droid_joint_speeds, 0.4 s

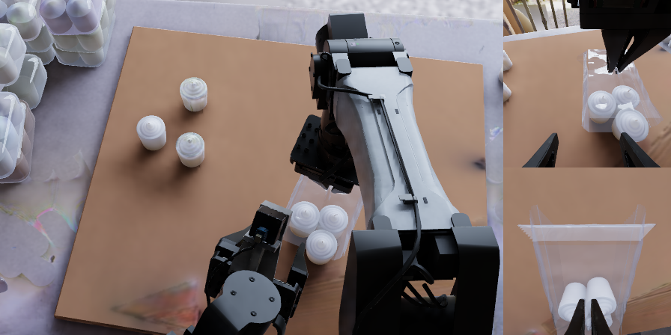R joints 8 119 99 -71 0 26, 390 -95 84, -2 0 -100, -30 -95 1, 8. L joints -40 83 18 37 -20 -11, 306 -29 77, 85 -27 -44, -30 -95 0, 61. Camera 54 -27 806, 43 5 -90, 11 -99 0

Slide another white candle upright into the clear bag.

[0.00, 0.00, 0.00, 0.00, 0.00, 0.00, 1.00, 0.23, 0.11, 0.15, -0.06, -0.25, -0.13, 0.35]
